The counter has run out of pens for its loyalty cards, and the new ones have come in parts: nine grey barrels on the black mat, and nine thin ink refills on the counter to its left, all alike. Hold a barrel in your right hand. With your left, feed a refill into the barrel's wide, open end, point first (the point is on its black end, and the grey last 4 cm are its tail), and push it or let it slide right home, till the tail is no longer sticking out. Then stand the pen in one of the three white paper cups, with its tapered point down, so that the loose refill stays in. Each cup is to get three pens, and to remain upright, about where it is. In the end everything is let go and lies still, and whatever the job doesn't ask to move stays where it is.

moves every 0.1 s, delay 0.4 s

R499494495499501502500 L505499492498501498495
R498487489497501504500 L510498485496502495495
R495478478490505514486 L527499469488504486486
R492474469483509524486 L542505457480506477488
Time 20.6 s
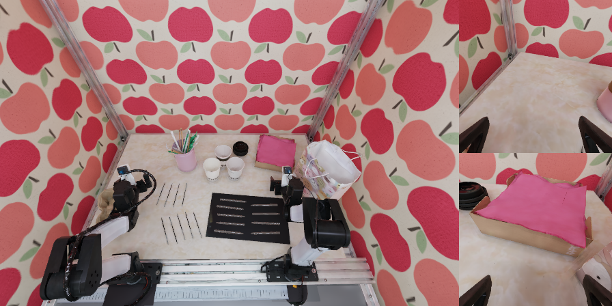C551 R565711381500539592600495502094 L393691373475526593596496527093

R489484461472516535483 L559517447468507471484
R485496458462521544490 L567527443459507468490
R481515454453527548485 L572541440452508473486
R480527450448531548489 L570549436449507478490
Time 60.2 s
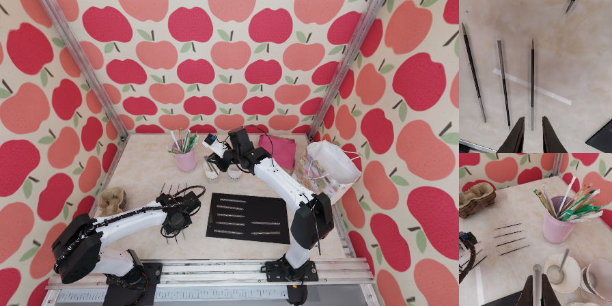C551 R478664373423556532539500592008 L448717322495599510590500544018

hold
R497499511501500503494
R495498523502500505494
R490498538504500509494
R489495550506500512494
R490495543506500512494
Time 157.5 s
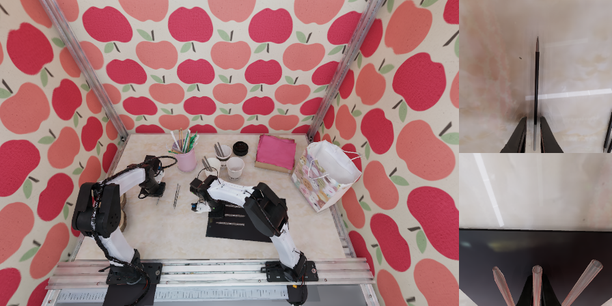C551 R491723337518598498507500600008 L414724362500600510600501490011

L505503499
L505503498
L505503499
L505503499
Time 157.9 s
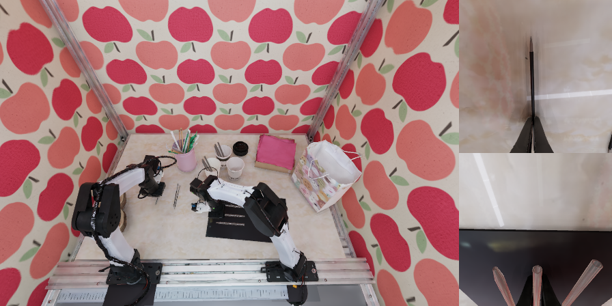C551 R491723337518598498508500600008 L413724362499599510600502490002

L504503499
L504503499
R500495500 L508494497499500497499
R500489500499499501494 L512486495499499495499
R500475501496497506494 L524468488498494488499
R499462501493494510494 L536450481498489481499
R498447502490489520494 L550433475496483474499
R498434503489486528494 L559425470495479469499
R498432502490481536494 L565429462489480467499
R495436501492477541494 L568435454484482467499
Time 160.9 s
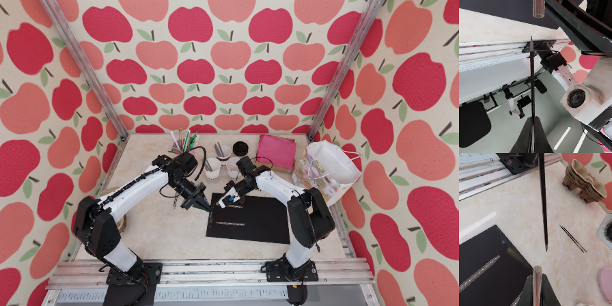C551 R488696339422557475445455570008 L484673322573551454568450553002

R499495500 L500495496
L500497497
L499498498
L499498499
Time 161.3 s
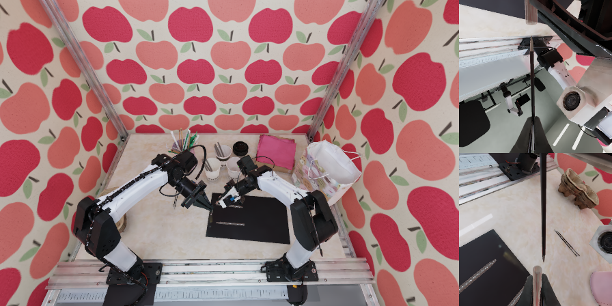C551 R487692339419553475446450568008 L485670322575548454566448554002

hold
hold
hold
hold
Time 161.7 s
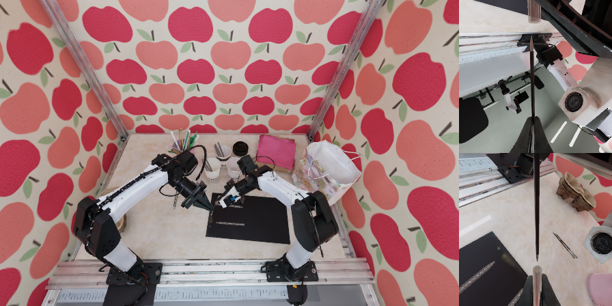C551 R487691338418552475447449568008 L485670321575546453566449555002

hold
hold
hold
hold
hold
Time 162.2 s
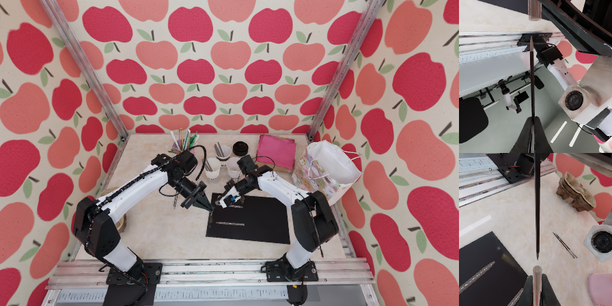C551 R487691338418552475447449568008 L485669321575546453566449555002

R499497496
R497493492
R497491491
R498491492
R499495495
R500498496
R500501497
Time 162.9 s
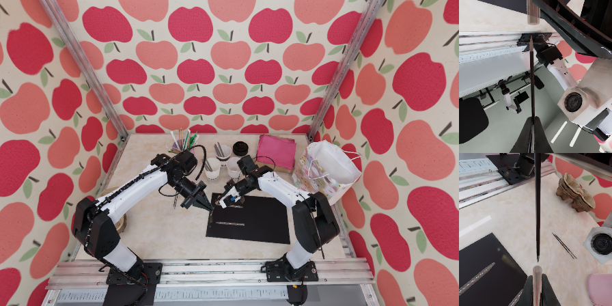C551 R487689337418552475447449568008 L485669321575546453566449555002

R501501497
R501501497
R501501497
R500501498
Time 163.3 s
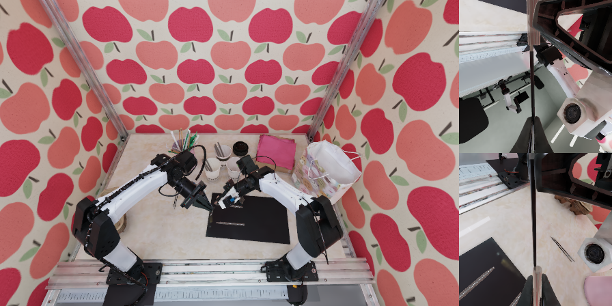C551 R486687336418551475447448568008 L485669321575546453566449555002

R500500498
R500500498
hold
hold
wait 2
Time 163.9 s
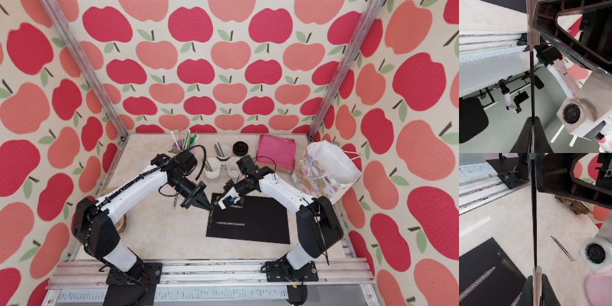C551 R486687336418552476447449568008 L485669321575546453566449555002

R500501498
R500502497
R500502497
hold
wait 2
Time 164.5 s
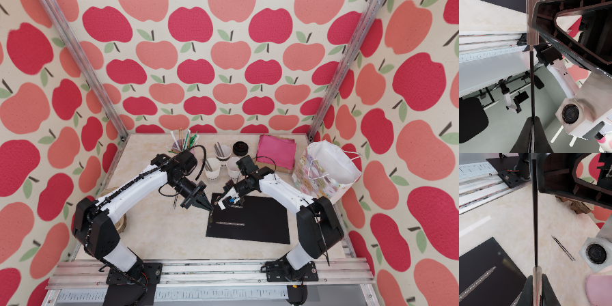C551 R486687335418553476447449568008 L485669321575546453566449555002

hold
hold
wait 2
R500501500
R500500501
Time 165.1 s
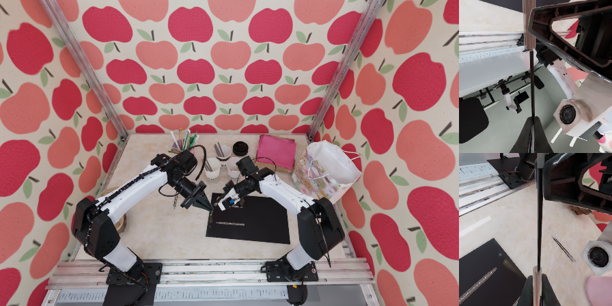C551 R486687335418552476447449568008 L485669321575546453566449555002

R500499501
R500499500
R500499500
R500500501
R500498500
R500497499 L500501500
R500496499 L501503502
R500496499 L501505504
R500496499 L501510508
R500496499 L502515512
R500496499 L503521516
R499495500 L503523519
R499495501 L502521519
R499495501 L502518517
R499495502 L501513513500500499514
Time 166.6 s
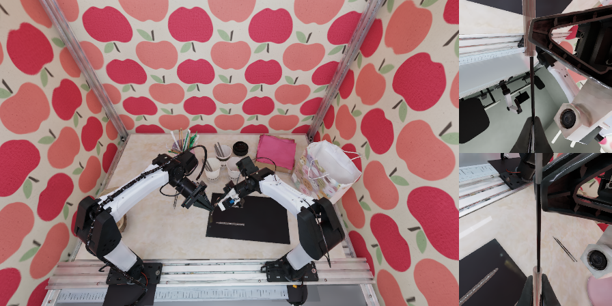C551 R486687334419553475447450568008 L485671322575547453566449555002

R498496502 L500509510500500499505
R498497502 L499505507500500500507
R499498501 L499503505
L493499507499499500508
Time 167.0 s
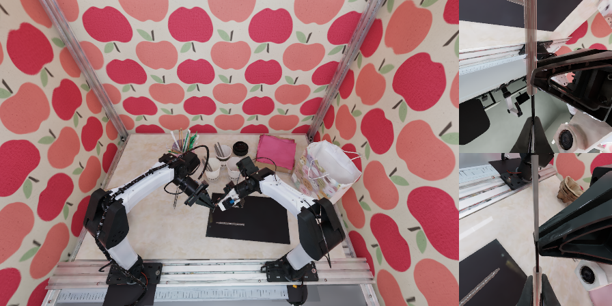C551 R487687334419553475447450569008 L486677327575547453566449555003

L488498510498498501500
R500496503 L470496518500494503505
R501494504500502500494 L456495524501490505500
R506483516496511497494 L439506527508489512500
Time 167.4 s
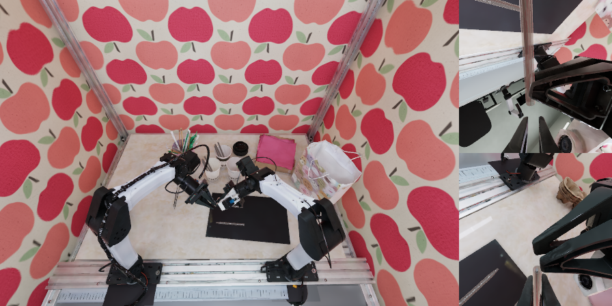C551 R486687334419553475447450568008 L486678329575547453566447553012

R511474525491520493494 L431513527515490517500
R517465545485537490494 L429526524521496524500
R522464560479550487494 L430539523524500529500
R525471570473560490494 L435556525522505533500
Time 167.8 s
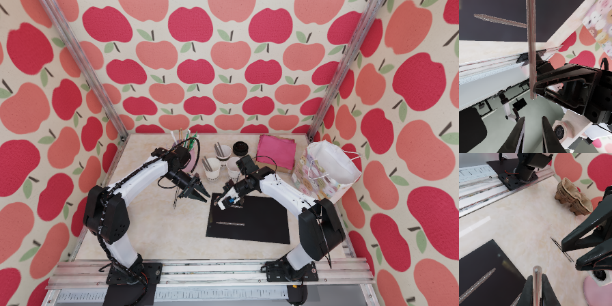C551 R486685335418552476448449568008 L477677337578549462562446557017

R525478577470566495494 L438567530522509536500
R523486575470567502494 L444572536523514538500
R521486573473566509494 L447579541523518540500
R517488561481555511494 L455578540522522542495
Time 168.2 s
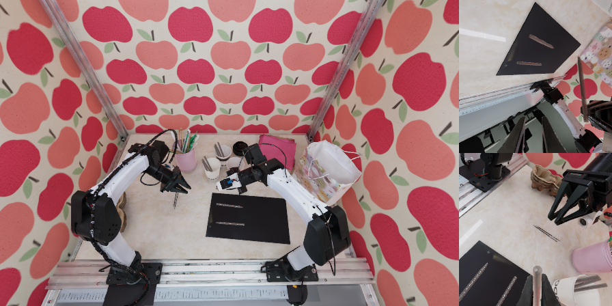C551 R489671347416555496470461587008 L456684348569571482568447551017

R514487551488544511494 L462573538523526543495
R511490538495529508494 L473553529520524536500
R509493528500519505494 L480537522516520529500
R507494521503512502494 L483521516511511520500
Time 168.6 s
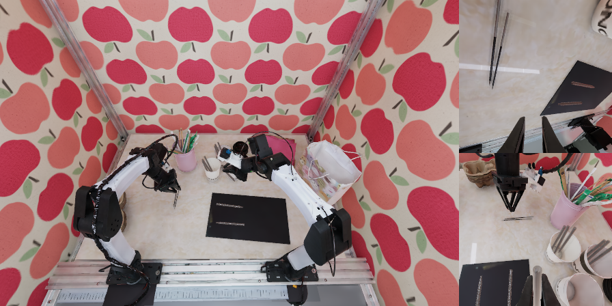C551 R494666364424559527526491596008 L441703358539592494588465531016

R506496518504508501494 L486513510506506513500
R506497516505506500494 L488511503502502509500
R505497516506505499494 L491510499500501506500
R504498513505504499494 L492511496498501505500
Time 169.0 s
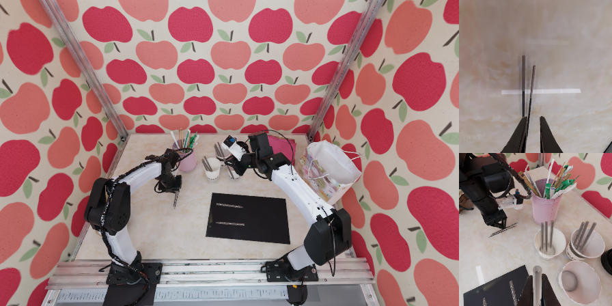C551 R496664371428557539550504586008 L436718365509599507599490505013

R503499509503503499494 L493510495498501505500
R501501505 L495509495498500504500
R501503503 L497505497
R500503501 L499502499
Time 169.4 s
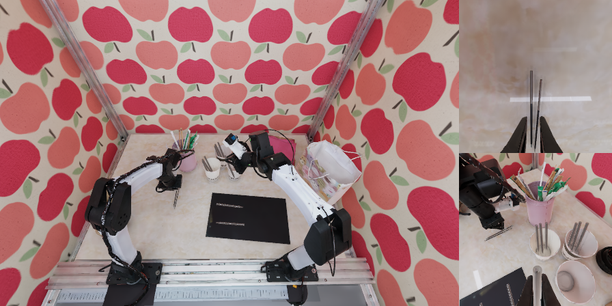C551 R497663373430556543554503584008 L435718368504599512600496502013

R499503500
R499504500
R499503500
R499503499
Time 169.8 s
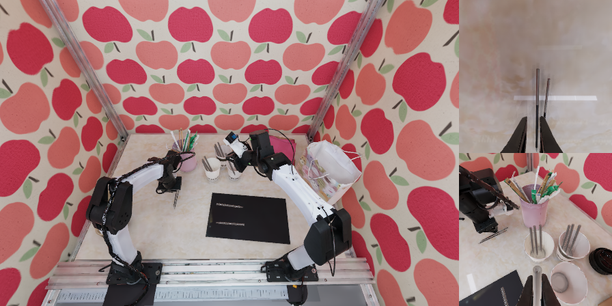C551 R497662375431555547556500583008 L433721367500599510600500501013

hold
hold
hold
R505499514501500504494 L501502500
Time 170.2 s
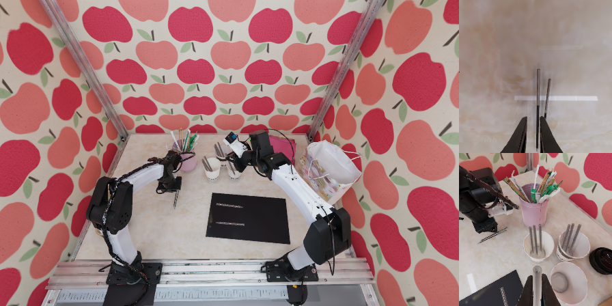C551 R497663376431556546556500583008 L433721367500599510600500501013

R510498529502500508494 L501504500
R517498549503500513494 L501507500
R518493561505499517494 L500509499
R510488551507497517494 L500510499
R503485537508495515494 L500509500
R495491516508494511494 L500506500
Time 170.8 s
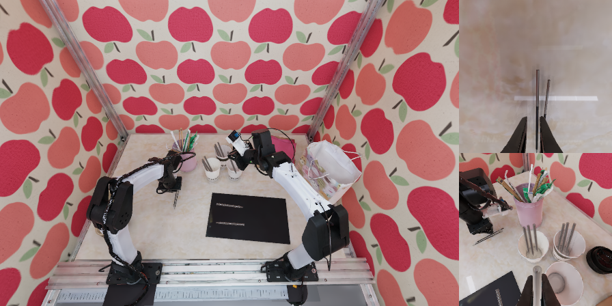C551 R501665381431554548558503581008 L433721367500599510600500501013

R492499506507494507494 L501504500
R492516500506495505494 L500502500
R494536497502497503494 L500502500
R496549497500497502494 L500502500
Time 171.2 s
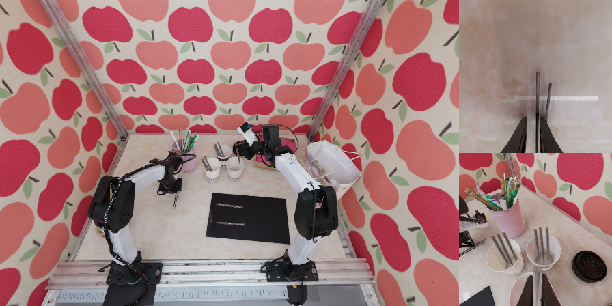C551 R507669398427545551560509579008 L433724367500600510600500501013

R496549499501498502494 L500502500
R496539500503498502494 L500503500
R496530500504498503494 L500503499
R495516500504497503494 L500503499499500500494
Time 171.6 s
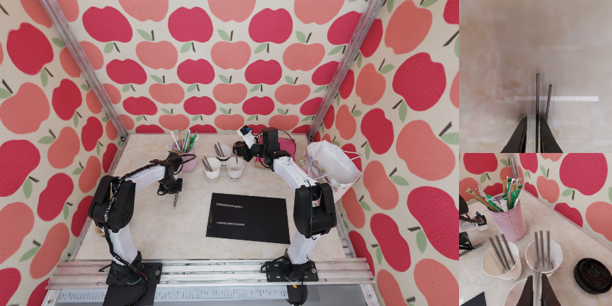C551 R506676399424541551558508581008 L433724367500599510600500501013

R496509500504497502494 L500503499499500500494
R496503498503497502494 L501503499499500499491
R496502496502498502494 L503503499499500498495
R497504495500498501505 L504503499499500497500
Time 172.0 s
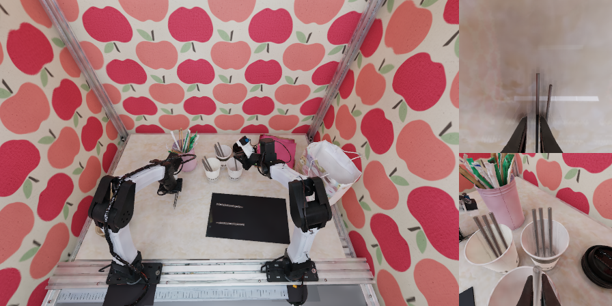C551 R506690398424541550558509581008 L433724367499599510600501501011

R497505495 L504503499499500497500
R497504495499498501514 L504503499499500497500
R497504495499498501506 L504503499499500497499
R497504495 L504503499499500497499
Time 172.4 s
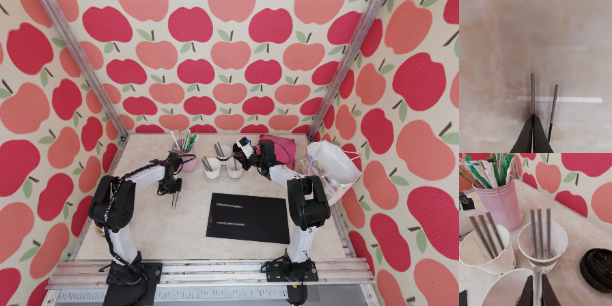C551 R506691399424539551558507581008 L432724367497599510600503501002

R498503497 L504503499499500497499
R499502498 L504503499499500497499
L504503499499500497499
R500502499 L504503499499500497499
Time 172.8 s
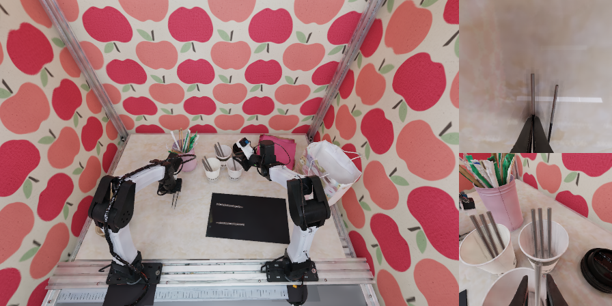C551 R506691399423539551558507581015 L432724367497599510600503501002

L504503499499500497499
L504503499499500497499
L504503499499500497499
L504503499499500497499
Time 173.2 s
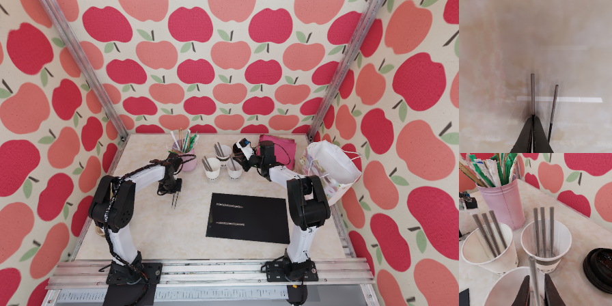C551 R506692398422538550557507582014 L432724367497599510600503501002

R504498498499500500500 L504499499499501497499
R508495495497501501500 L504496499499502497499
R515491487487507503506 L503489495498513498499
R523486479476513506506 L502482491498523498499
R524481467463523510505 L498479482496539499499
R524479459453530512500 L495475473496552499499
R519492447444536512500 L491476464496561499499
R516506438438539511500 L487480459496566499499
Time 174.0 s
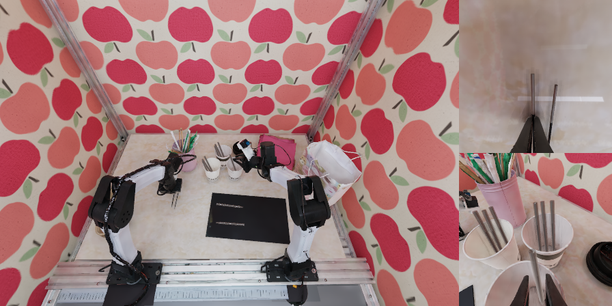C551 R507694396423541549558515580017 L432724366497599510600503496002

R511521426435541508500 L485485457497569498499
R508527418433542506500 L486489457497571497499
R506532411434545501505 L488493461498572496499
R506534408436547496505 L491495466499572495499
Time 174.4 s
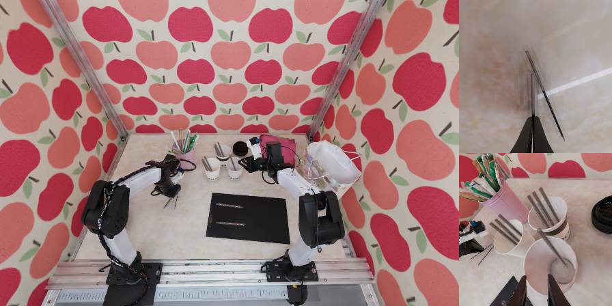C551 R513686385429552548571551549020 L431721359500600506588503452002

R506541409439550489500 L494500473500569494499
R508545412441552482500 L496503479500566493499
R512550427449555476500 L499505487501553493499
R515552440456556470500 L501506494502541492499
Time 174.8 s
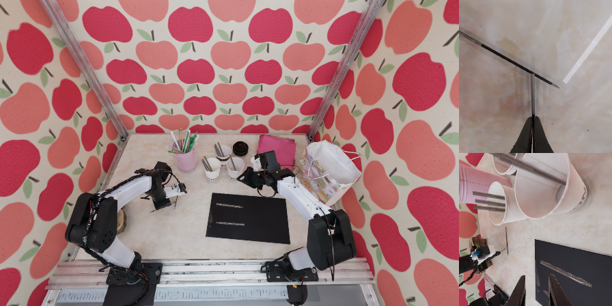C551 R511693361439573532572567483023 L425720346502600501540500408002

R519546461468548471500 L504503499502526493499
R521537476478540474500 L503502498501516495499
R520519489489527481500 L502501496500509497499
R518508494495517487500 L502502494498505497499
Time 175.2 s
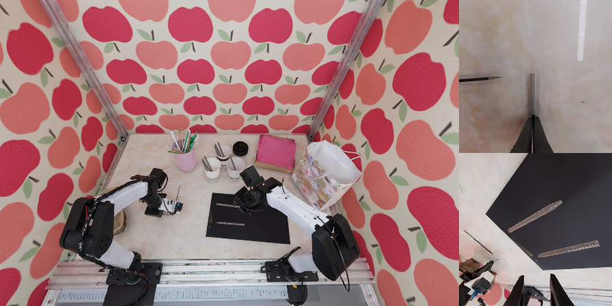C551 R507705336458591506558532425025 L423723339504600496484496401002

R516502494497509490500 L501502494498503498514
R515500494498504492500 L501502493498502498506
R515500494498502492500 L501501494497502498506
R514500494498501492500 L502501496499502497500
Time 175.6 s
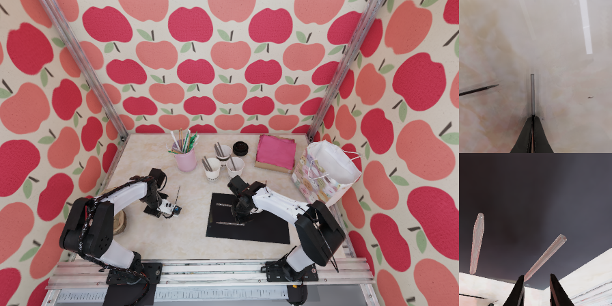C551 R507716329476597496532504405025 L423724340507600498468500405002

R512500494499500493500 L502501495498502498500
R509499495499500495500 L502501496499502497500
R505498498 L502501496498502497500
R502498500 L502501496498502497500
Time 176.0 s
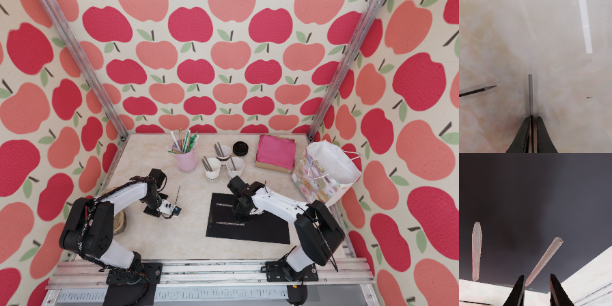C551 R509717329479598496526502404025 L423724340507600497468500405008

R500497501 L502497496498500498500
R498497502 L502494496498498498500
R498497502 L502488496497486499505
R497497503 L502482496497474500505
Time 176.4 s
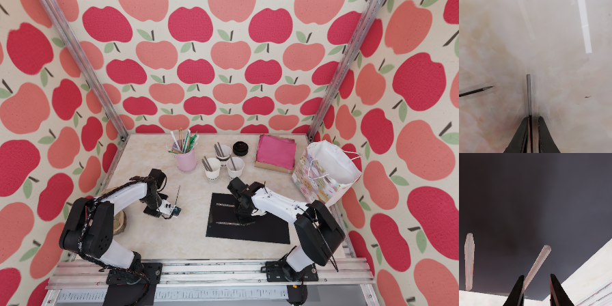C551 R512717327484599494526499403025 L423724340507600497467500406010

R497497502 L503479497496456502500
R498498502 L503476499497444503500
L503476500498435504500
L502478499498430505500
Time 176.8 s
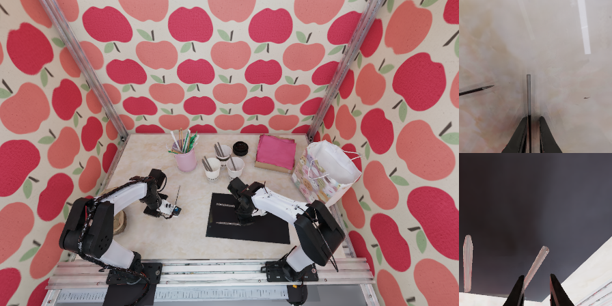C551 R512717327485599494526498403025 L423724339507600496472498404013

L502480499498428505500
L502480500499427505500
L502481500501426505500
L501481500502425505500
